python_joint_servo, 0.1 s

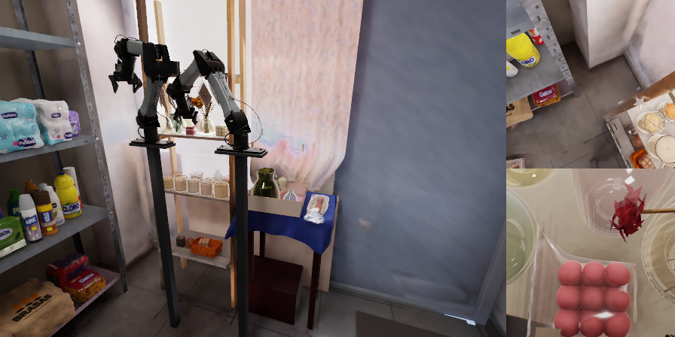R joints 66 125 96 -37 26 47, 273 203 71, 55 16 -82, 24 -97 -3, 79. L joints 67 53 65 -64 1 1, 95 448 248, 25 55 -80, 91 -41 0, 92. Camera -947 -620 260, 90 32 -31, 33 -94 0
right.servo_j([1.155, 2.177, 1.681, -0.654, 0.452, 0.821])
right.gripper.move(0.079)
left.servo_j([1.165, 0.934, 1.127, -1.115, 0.010, 0.012])
left.gripper.move(0.092)

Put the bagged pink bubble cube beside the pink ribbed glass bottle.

right.servo_j([1.223, 2.052, 1.498, -0.536, 0.558, 0.802])
right.gripper.move(0.085)
